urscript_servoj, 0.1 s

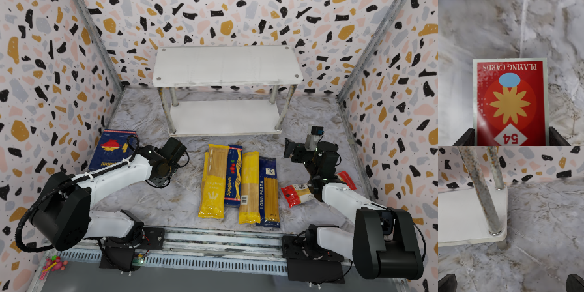R joints 2 68 19 28 -5 8, 352 -273 139, 93 13 -35, 8 -98 -16, 95. L joints -31 73 38 -41 -21 -85, 233 234 65, 39 18 -90, 80 -56 22, 59. Camera -158 9 848, 56 2 -83, 5 -100 1
servoj([0.0432, 1.1871, 0.3388, 0.4810, -0.0921, 0.1319]) # right
rq_move(0) # right
servoj([-0.5404, 1.2735, 0.6708, -0.7213, -0.3738, -1.4913]) # left
rq_move(95) # left

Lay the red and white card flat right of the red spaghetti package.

servoj([0.0727, 1.0853, 0.4713, 0.1546, -0.2281, 0.3183]) # right
servoj([-0.5079, 1.1192, 0.6414, -0.6180, -0.1660, -1.3835]) # left
rq_move(204) # left
